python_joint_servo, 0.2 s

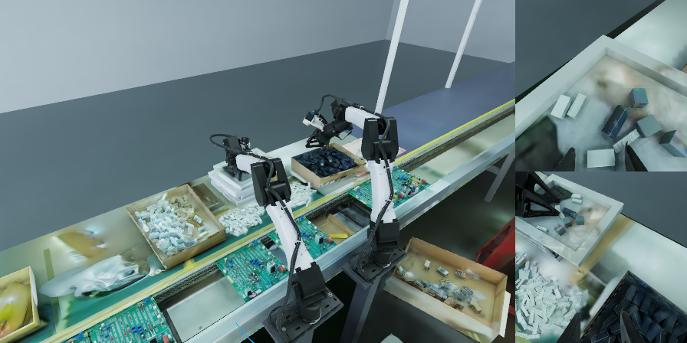R joints -28 122 112 -54 -41 -53, 496 -291 189, 61 44 -66, 59 -81 0, 33. L joints -11 146 126 -23 30 23, 623 -50 96, 53 -61 -59, -75 -67 2, 42. Camera -310 550 824, 67 -48 -56, -58 -82 0
right.servo_j([-0.482, 2.127, 1.959, -0.940, -0.722, -0.924])
right.gripper.move(0.033)
left.servo_j([-0.191, 2.547, 2.191, -0.395, 0.529, 0.400])
left.gripper.move(0.042)

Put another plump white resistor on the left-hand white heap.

left.servo_j([-0.190, 2.546, 2.178, -0.407, 0.529, 0.412])
left.gripper.move(0.041)
